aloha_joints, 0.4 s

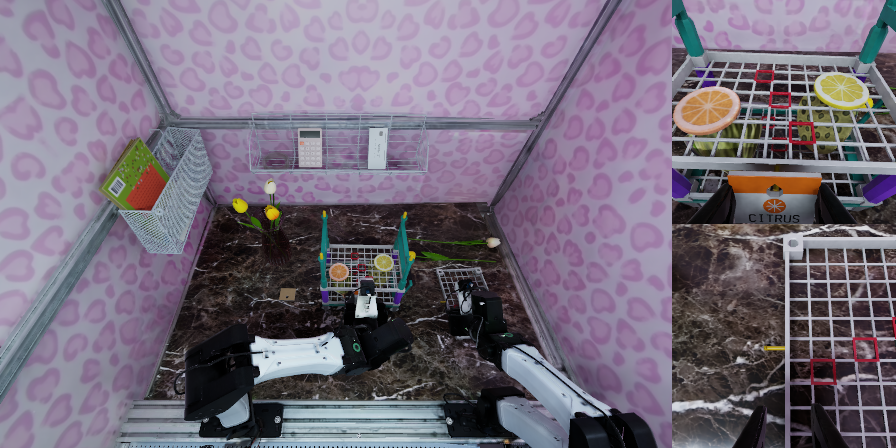R joints 4 59 17 -8 1 2, 260 -286 49, 64 3 -77, 5 -100 0, 28. L joints -72 95 58 -13 -62 -46, 256 -4 166, 93 -1 -38, -2 -100 -1, 49. Camera -81 59 886, 63 1 -77, 0 -100 -1
[-1.254, 1.659, 1.006, -0.222, -1.078, -0.804, 0.53, 0.076, 1.026, 0.305, -0.145, 0.009, 0.029, 0.30]

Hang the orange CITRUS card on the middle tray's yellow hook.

[-1.272, 1.656, 0.968, -0.219, -1.067, -0.805, 0.48, 0.076, 1.026, 0.305, -0.145, 0.009, 0.029, 0.31]
